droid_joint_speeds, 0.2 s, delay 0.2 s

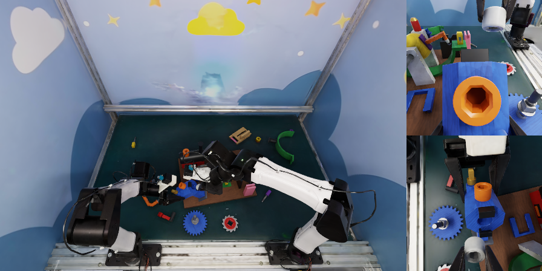R joints 56 94 83 -50 -15 -27, 195 53 189, 6 53 -84, 100 -7 2, 21. L joints -1 85 30 -19 75 72, 212 133 102, 3 -97 -25, -100 -3 1, 57. Camera -132 60 879, 64 -2 -77, -1 -100 2

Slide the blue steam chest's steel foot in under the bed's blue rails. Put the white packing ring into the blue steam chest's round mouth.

[0.00, -0.01, -0.01, 0.01, 0.00, 0.00, 0.91, 0.00, 0.02, 0.04, -0.13, 0.02, 0.11, 0.53]
